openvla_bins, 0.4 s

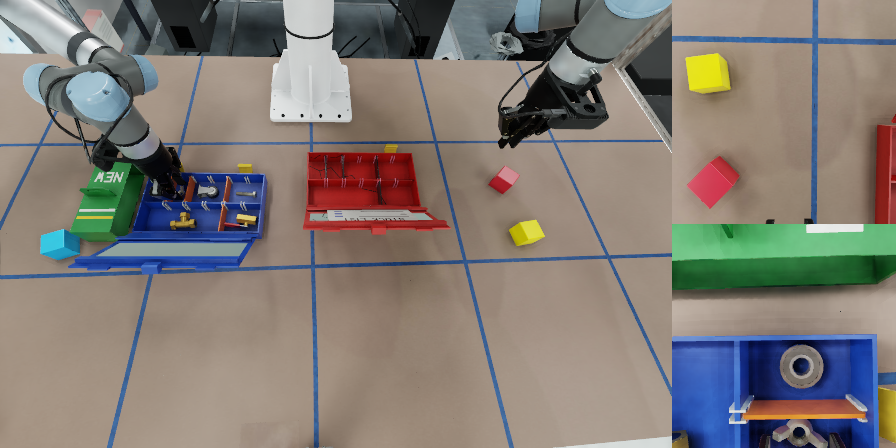R -421 -93 757, -5 41 91, -1 -91 41, 45. L 394 -188 643, -5 42 91, -100 2 -6, 24. Camera 704, 5 -42 -91

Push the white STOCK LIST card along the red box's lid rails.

129 122 113 128 128 128 129 128 128 128 128 128 128 68
